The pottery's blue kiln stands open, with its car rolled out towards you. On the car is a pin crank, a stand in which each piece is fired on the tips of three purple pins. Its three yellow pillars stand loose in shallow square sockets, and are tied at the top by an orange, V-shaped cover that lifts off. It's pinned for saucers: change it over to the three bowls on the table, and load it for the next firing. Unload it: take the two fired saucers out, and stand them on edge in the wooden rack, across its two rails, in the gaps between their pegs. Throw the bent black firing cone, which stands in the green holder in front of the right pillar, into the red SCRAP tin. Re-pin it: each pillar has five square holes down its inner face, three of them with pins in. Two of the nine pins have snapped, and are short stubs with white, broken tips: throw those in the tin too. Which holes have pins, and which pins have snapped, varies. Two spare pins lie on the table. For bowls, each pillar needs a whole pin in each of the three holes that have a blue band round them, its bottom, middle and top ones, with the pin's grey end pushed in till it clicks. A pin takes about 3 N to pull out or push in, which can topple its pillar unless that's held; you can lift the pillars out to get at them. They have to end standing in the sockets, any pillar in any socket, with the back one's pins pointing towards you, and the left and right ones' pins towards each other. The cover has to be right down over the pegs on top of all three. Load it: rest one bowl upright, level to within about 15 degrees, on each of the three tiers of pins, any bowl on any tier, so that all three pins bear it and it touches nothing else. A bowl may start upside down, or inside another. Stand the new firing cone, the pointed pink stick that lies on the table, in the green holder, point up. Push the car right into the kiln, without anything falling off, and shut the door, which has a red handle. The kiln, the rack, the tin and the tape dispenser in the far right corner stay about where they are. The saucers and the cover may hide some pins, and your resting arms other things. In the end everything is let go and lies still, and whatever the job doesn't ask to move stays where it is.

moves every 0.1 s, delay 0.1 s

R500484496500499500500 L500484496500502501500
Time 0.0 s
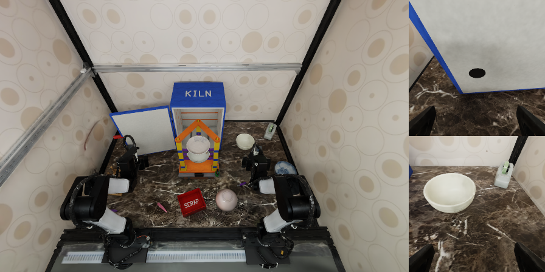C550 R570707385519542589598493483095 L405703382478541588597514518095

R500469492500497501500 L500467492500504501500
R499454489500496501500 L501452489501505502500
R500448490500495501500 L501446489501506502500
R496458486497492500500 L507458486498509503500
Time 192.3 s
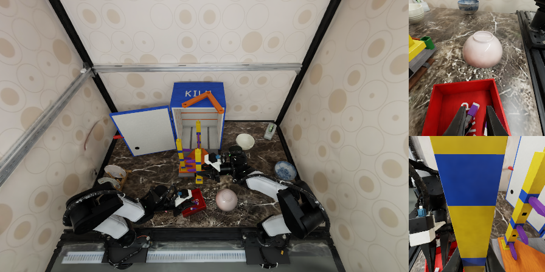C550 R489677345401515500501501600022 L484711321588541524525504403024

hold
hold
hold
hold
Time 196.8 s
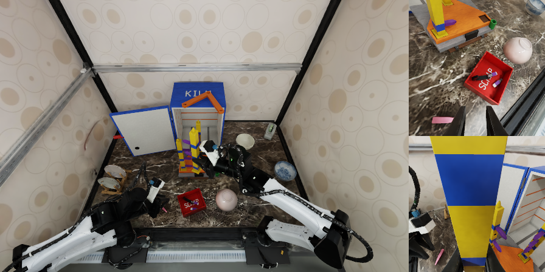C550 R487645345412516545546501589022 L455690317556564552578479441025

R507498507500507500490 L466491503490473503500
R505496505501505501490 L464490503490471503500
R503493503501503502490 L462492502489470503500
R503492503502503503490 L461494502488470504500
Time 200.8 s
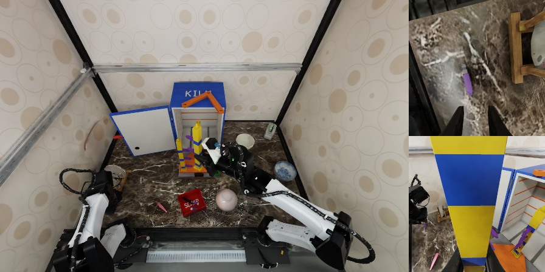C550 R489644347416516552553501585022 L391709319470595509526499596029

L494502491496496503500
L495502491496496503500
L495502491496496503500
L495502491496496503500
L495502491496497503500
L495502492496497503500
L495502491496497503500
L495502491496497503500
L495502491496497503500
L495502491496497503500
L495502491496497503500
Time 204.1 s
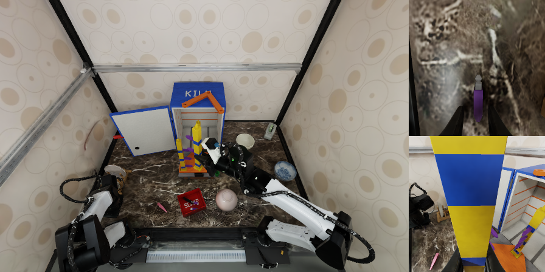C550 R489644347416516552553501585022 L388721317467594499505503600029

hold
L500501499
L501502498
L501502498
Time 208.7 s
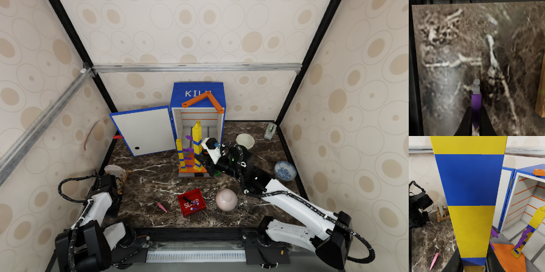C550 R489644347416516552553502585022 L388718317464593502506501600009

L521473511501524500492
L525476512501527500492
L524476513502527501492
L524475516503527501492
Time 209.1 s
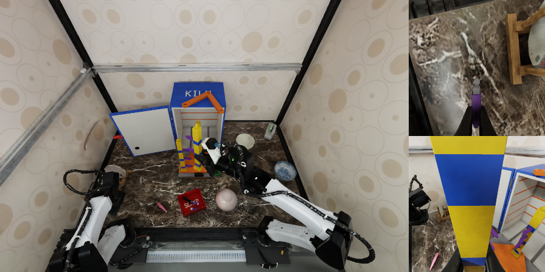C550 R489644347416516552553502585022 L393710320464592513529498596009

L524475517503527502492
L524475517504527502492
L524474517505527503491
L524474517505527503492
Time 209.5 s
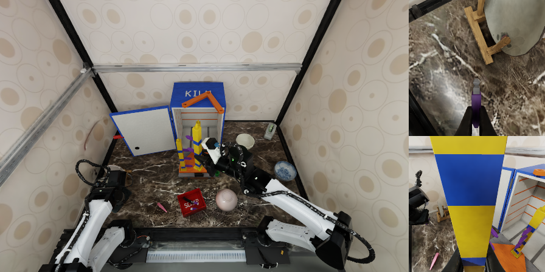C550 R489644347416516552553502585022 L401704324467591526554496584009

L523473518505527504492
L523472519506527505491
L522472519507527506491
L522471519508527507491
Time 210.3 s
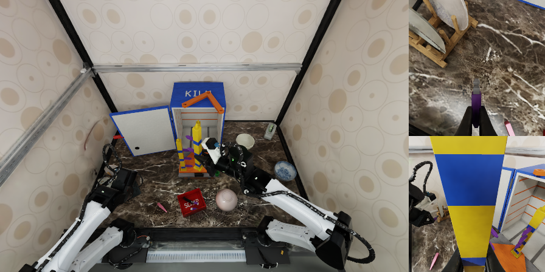C550 R489644347416516552553502585022 L415694331479585548590498543009

L523466524513525508491
L524465525514526508491
L525464525514526508491
L526464525514527508491
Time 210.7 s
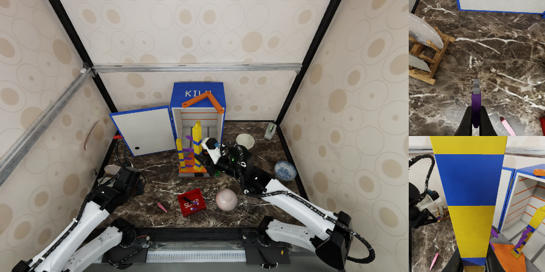C550 R489644347416516552553502585022 L421689335486580559598503520009

L527463524514527508491
L528464521515527508491
L529466518516527508492
L528467514517527508492
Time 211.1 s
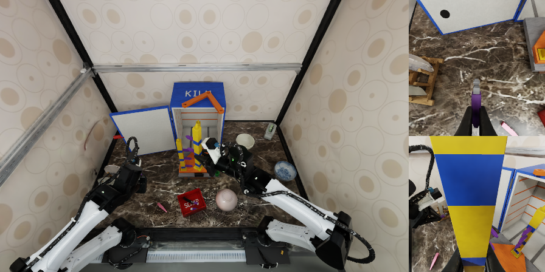C550 R489644347416516552553502585022 L426684338493574566599510499009

L527467512518526508492
L526468510519525509491
L526471509518525509491
L525473508518524510491
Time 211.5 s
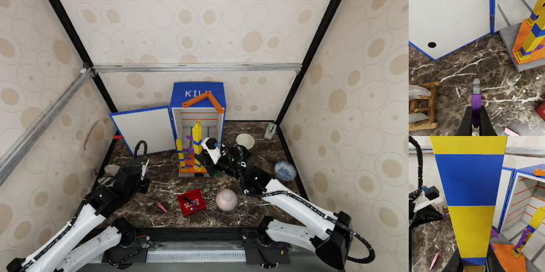C550 R489644347416516552553502585022 L433678340506564576594522474009

L525474508518524510491
L527472507518525510491
L527471506518526509491
L529470505518526509491
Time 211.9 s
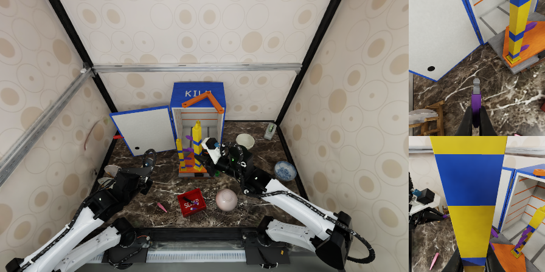C550 R489644347416516552553502585022 L438675341515556581583538459009

L530471504519527509491
L531470503520526509491
L531470503521526508491
L531468503523525508492
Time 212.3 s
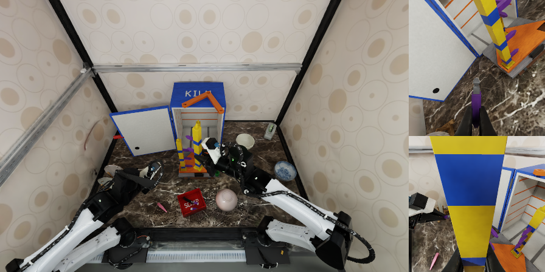C550 R489644347416516552553502585022 L442671341526548584568553449009

L531467502524524507491
L531465501525524507491
L531464501526524506491
L531463501526523506491
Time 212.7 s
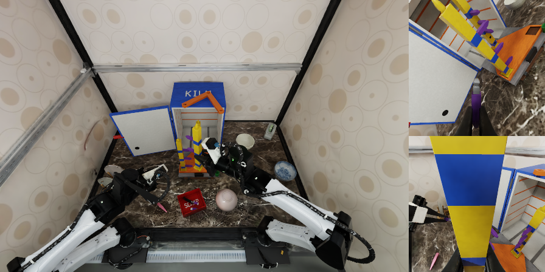C550 R489644347416516552553502585022 L448669342538539584550568446009

L531462500527523506491
L530462499527523506491
L530463499527524507491
L530465499527523507491
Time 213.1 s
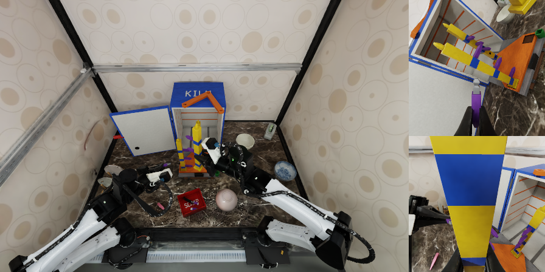C550 R489644347416516552553502585022 L454665343550528582533582452009

L530465499527523507492
L530469499528522506492
L530472500529522506492
L529477501530520504492
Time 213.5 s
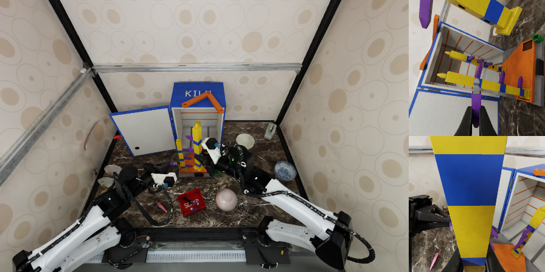C550 R489644347416516552553502585022 L460662344562520576515592463009

L527478502529518503492
L524476501527516501492
L517470498523512498492
L514469497521511497492
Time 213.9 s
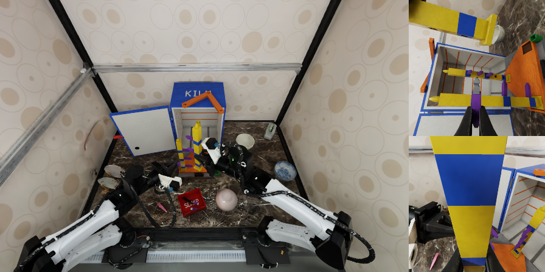C550 R489644347416516552553502585022 L466666347570516570503597475009

L512471497519510496492
L513478499517510497492
L513482499516509498492
L512481498517509498492
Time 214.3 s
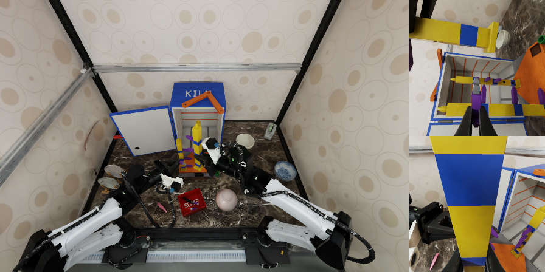C550 R489644347416516552553502585022 L469664348574509566501599485009

L511479497517509498492
L508478496514507497492
L506478496512506497492
L505479495510505496492
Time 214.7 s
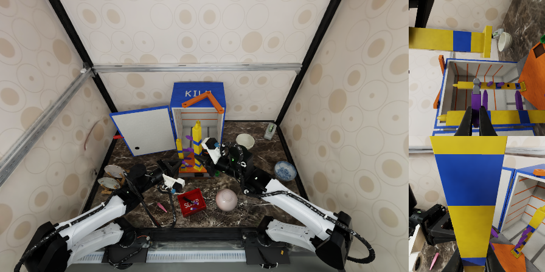C550 R489644347416516552553502585022 L471665349577505563499600493009

L504481495508505497492
L504483496507504497492
L503484496507504497492
L503484496507504497492
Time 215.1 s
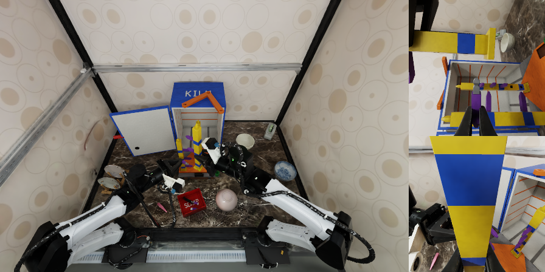C550 R489644347416516552553502585022 L472664349578504562499600495009

L503484496507504497492
L503484496506504497492
L503485496506504497492
L503485496506504497492
L503485496506504497492
L503485496506504497492
L503485497506503497492
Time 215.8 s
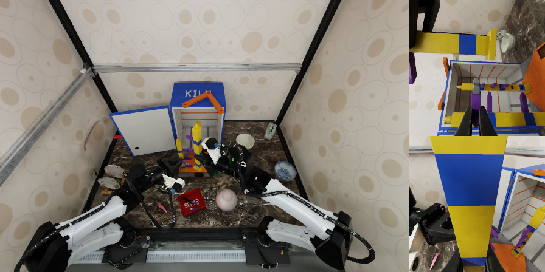C550 R489644347416516552553502585022 L472664349579503562499600496009

L502487497505503498492
L502490498504502498492
L501492498503502499492
L501492499503501499492
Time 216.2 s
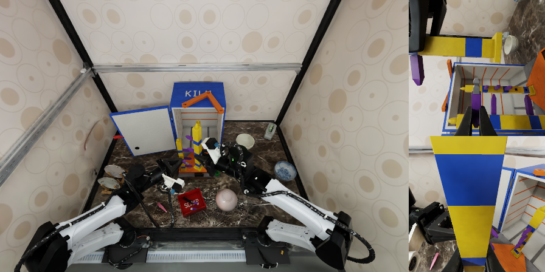C550 R489644347416516552553502585022 L472662348580500560501600499009

L501493499
L501493499
L501493499
L501493499
L501493499
L501493499
L500494499
L500494500
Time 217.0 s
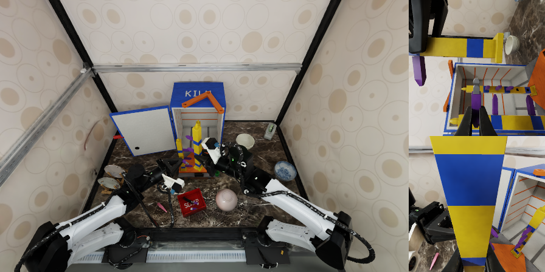C550 R489644347416516552553502585022 L472662348580499560501600500009

L500495500
L501495499
L505495505501499499492
L508496509501498498492
L509496513501497498491
L507491510502498498492
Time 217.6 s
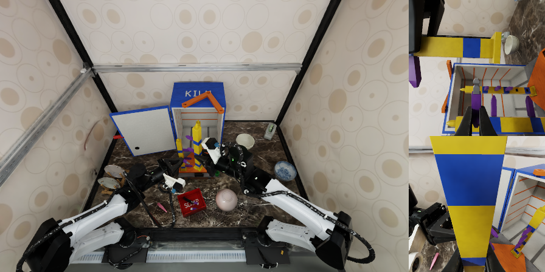C550 R489644347416516552553502585022 L473663349580500560500600500009

L507485507503497497492
L508484505504497496492
L509488504503497497492
L508491503502497498492
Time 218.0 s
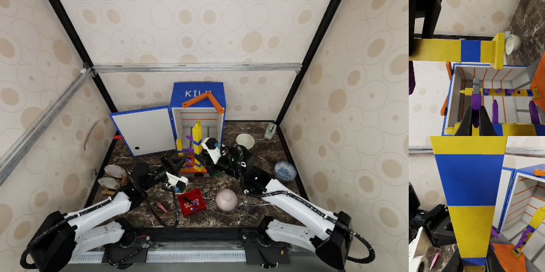C550 R489644347416516552553502585022 L476663351579499561501600500009

L507490502502498498492
L507489500502498497492
L505489501502498498492
L503490502501498498492
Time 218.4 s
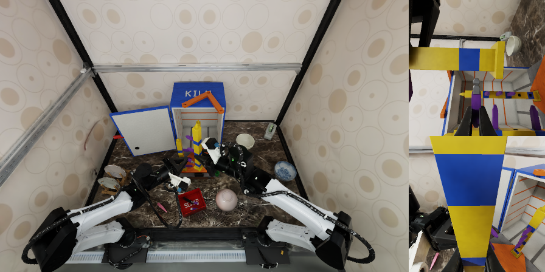C550 R489644347416516552553502585022 L478663351579499561501600501009

L501491503501498498492
L501491503
L501492503
L501492503
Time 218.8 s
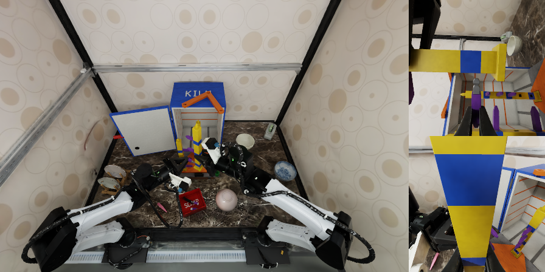C550 R489644347416516552553502585022 L478663351579498562501600501009

L502492503
L502492503
L501492503
L501491502
L501491502
L501491502
L501491502
L501491502
L501491502
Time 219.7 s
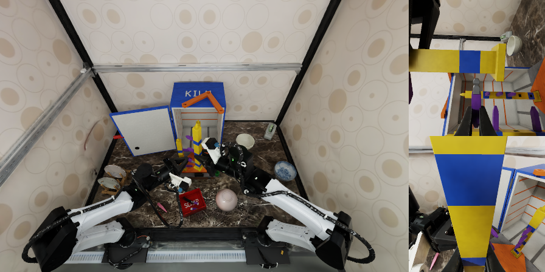C550 R489644347416516552553502585022 L478663351579498562501600501009

L501492502
L501495501
hold
hold
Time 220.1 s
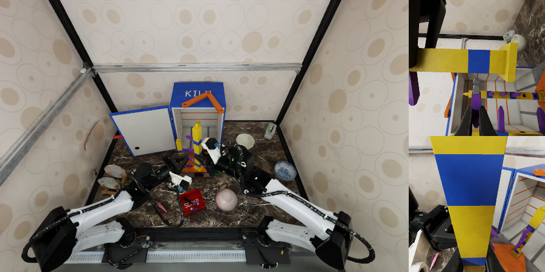C550 R489644347416516552553502585022 L479661351578497562502600503009

hold
L502500500
L503501499
L504501499
L503501499498500499492
L502501500
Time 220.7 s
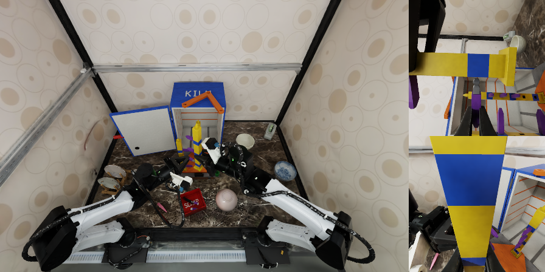C550 R489644347416516552553502585022 L480661351578497562502600502009

hold
hold
hold
hold
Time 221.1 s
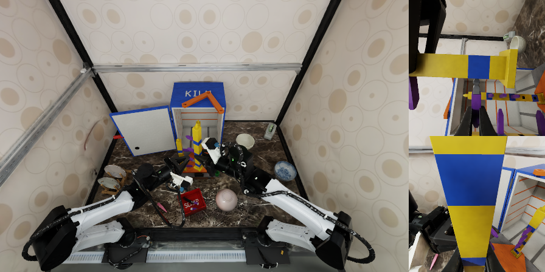C550 R489644347416516552553502585022 L480661351578497562503600502009

L502501499
L503500498
L503500498
L503501499500499501492
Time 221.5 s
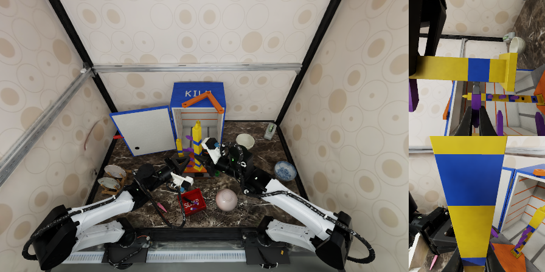C550 R489644347416516552553502585022 L480661350578497562503600501009

L504501498
L505500497
L506500496
L506500496
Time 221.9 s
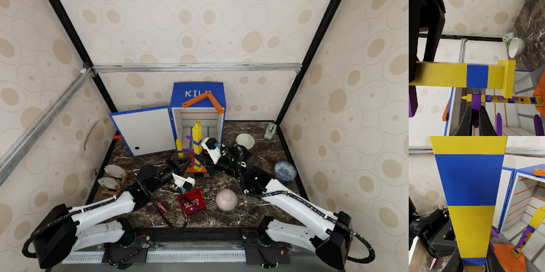C550 R489644347416516552553502585022 L482661349578497563503600501009

L506500496
L507500496
L509500494
L510499493
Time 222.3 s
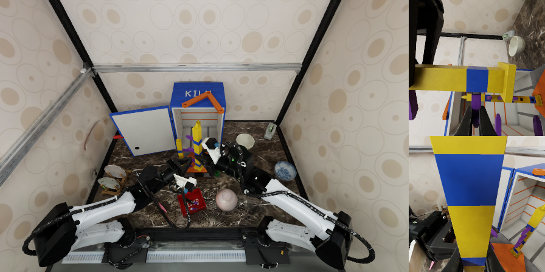C550 R490644348417517553554501584022 L483661349576498565502600501009

R499499498 L511498492
R499499499 L510498493
R499498499 L511498492501503500491
R499498498 L510497491501504499492
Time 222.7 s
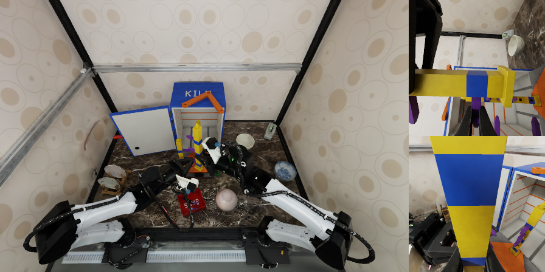C550 R490645348417518554555502584022 L484662349575499567502600500009

R498497498 L509496491501505499492
R498496498 L509496491501505499492
R497496498 L509496492501505499492
R497496498 L509496492501505499492
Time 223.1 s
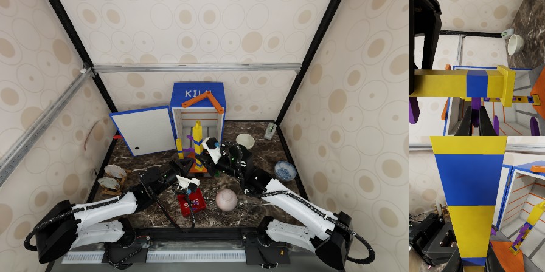C550 R490645348418518554555502584022 L485662348574499568502600500009

R497496498 L509496492501506499492
R497496498 L509495492502506499492
R497496498 L509495491501506499492
R497496498 L500500500500500500492
R497496498
R497496498
R497496498
R497496498 L501500499500501500518
R498496498 L501500499500501500518
R498497498 L501500499500501500514
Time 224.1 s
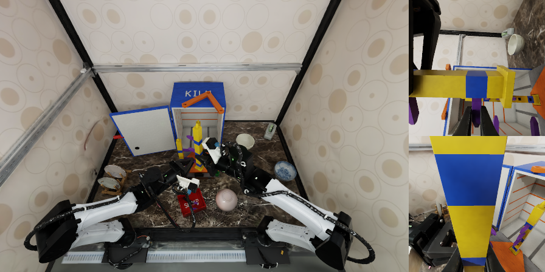C550 R490645348417518553555502584022 L485662348574499568502600500011

hold
R502503501
R502505501
R502505501
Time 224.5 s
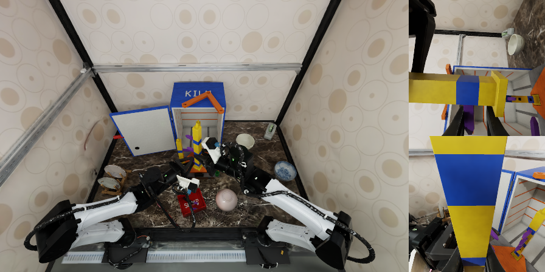C550 R489643347416515552553501585022 L485662348574499567502600500025

R502505501
R502505501
R503505502
R503505502
R503505502
R503505502
R503505502
R503505502
R502505501
R502505501
R501504500
R502504501
R501504501
R502504501
R501504500
R502504501
R502504501
R502504501
R501504500
R501504501
R502504501
R502504501
R501504501
R501504501
R502504501 L491501492
R503505502 L482502484499500500500
R506512507500497498490 L478506480495499498500
R509518511501493497490 L479515480490499497500
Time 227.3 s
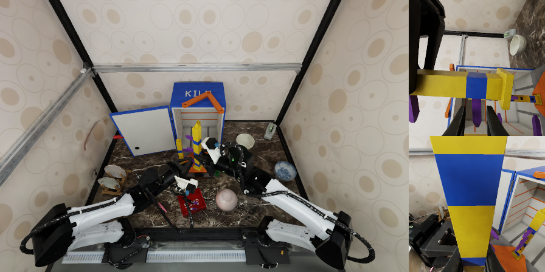C550 R489643347416515552552501585022 L482659346574496567504600501025

R514529517502488495490 L487527487483499497500
R513535518503483494490 L491535494479499497500
R508528510504482495490 L494532498481498498500
R507526507505479496490 L495531498481498497500
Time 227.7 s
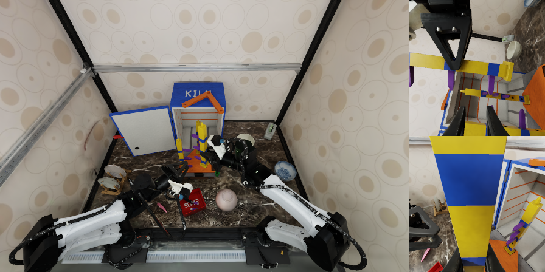C550 R496651356414520547548500588022 L479661342575498567511599490025

R508525506507476497490 L494528498480498495500
R508524506507477497490 L494527498481498495500
R511527509506477496490 L494527497481498494500
R511525508507476496490 L494527497480498494500
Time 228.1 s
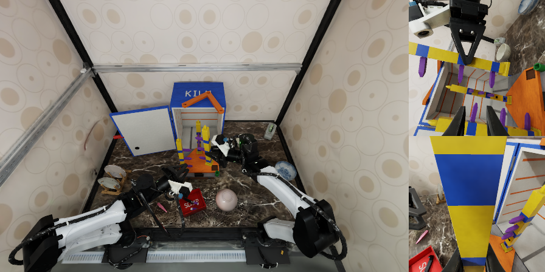C550 R500661361409523534534496594022 L479666341574504567517595474025

R511519507506477497490 L494526498482498494500
R513522507505478497490 L494526498480497493500
R513527504504476497490 L494528497478497493500
R509522499502480499490 L494526497482497495500
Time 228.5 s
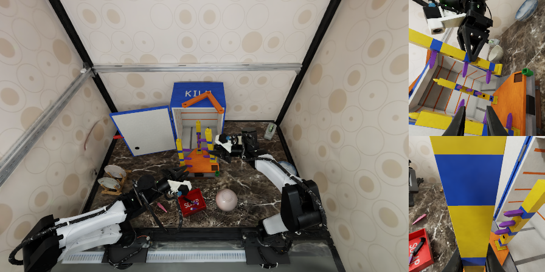C550 R504669369405526519517489598022 L478669341574509567526588460025

R508525494499484499490 L494528497480496494500
R506524488498486500490 L493530497478496493500
R504523488497488502490 L493532497476495492500
R503524490496492503490 L493534497474494491500
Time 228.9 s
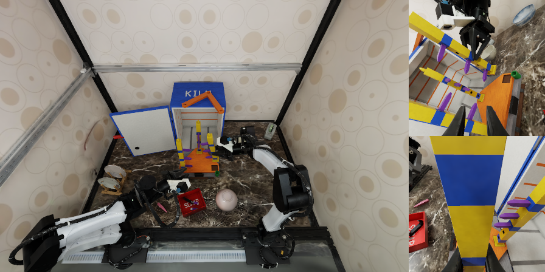C550 R507677372405530509504484599022 L478673340573514567535577446025

R502523487495494503490 L493535497473494491500
R500523486494495504490 L492535497473494491500
R500526487494496504490 L492534497473493491500
R500528488493497504490 L493534496473493491500
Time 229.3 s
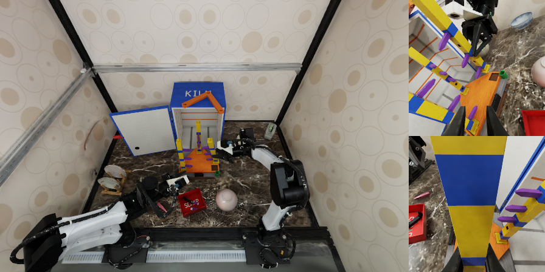C550 R508682372405531506501482598022 L477678339572521566544560434025

R500520489493497504490 L493534496473492491500
R500511490494497504490 L492535496473492491500
R500504490494497504490 L492534496475492492500
R500504489493497504490 L492531496477492493500
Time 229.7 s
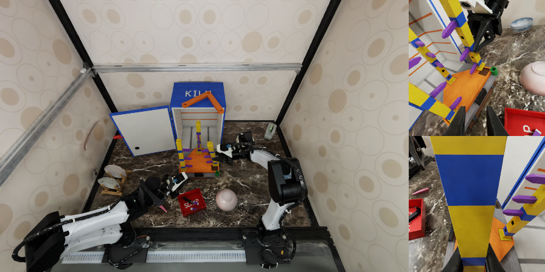C550 R508689372405531506500481598022 L477684338570529565556535425025

R500504488492497504490 L492527496480493495500
R501504488492497504490 L493522496486495497500
R501505487492497504490 L493522496487496498500
R500505487492497504490 L493523496487496498500
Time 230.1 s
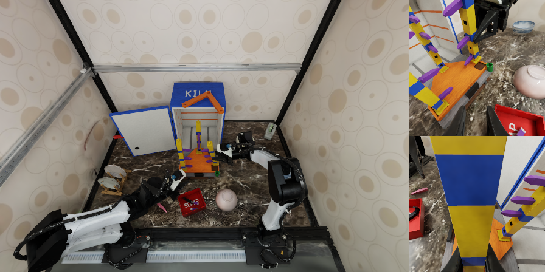C550 R508688372405530507500480598022 L477687338569534564562519424025

R501505487491497504490 L493524496486496498500
R501505487491497503490 L492524496486496498500
R501505487491497503490 L492521496489497500500
R501505487491497503490 L493519496492498501500
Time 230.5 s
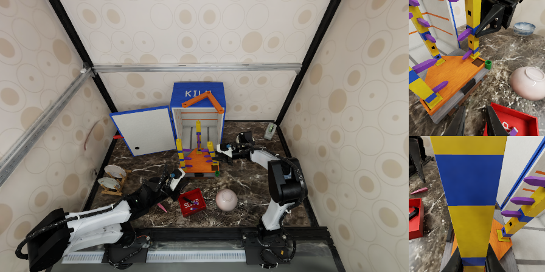C550 R508688372405530507500480598022 L477689338568537563565508425025

R501505487491497503490 L493516496495499502500
R501505487490497503490 L493516497496500503500
R501505487490497503490 L493515497497500504500
R501505487490497503490 L494514497498500504500
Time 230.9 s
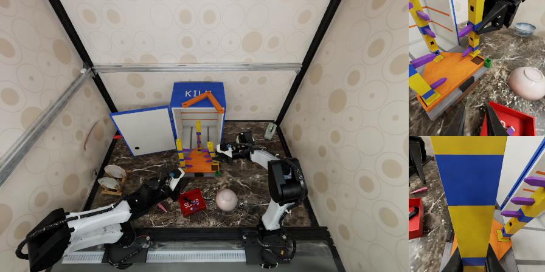C550 R508688372405530507500479598022 L476690338568538562567503426025

R501505487491497504490 L494514496498500504500
R501505487491497504490 L494514497498500504500
R501505487491497504490 L494514497498500504500
R501505488491497503490 L494514497498500504500
R501505488491497503490 L494514497498500504500
R501505488491497503490 L494513497498500503500
R501505488490497503490 L494513497498500503500
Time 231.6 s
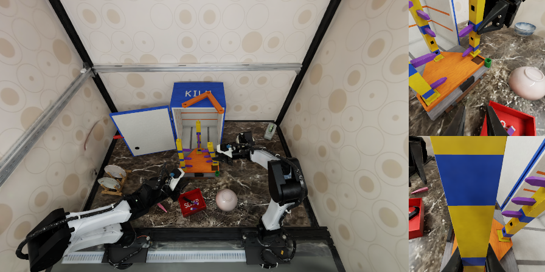C550 R508688372405530506500479598022 L476691338568538562567503426025

R501504488490498503490 L495511497498500503500
R501503489491498503490 L496509498
R501502490492498503490 L496508498
R501502490493498503490 L496508498
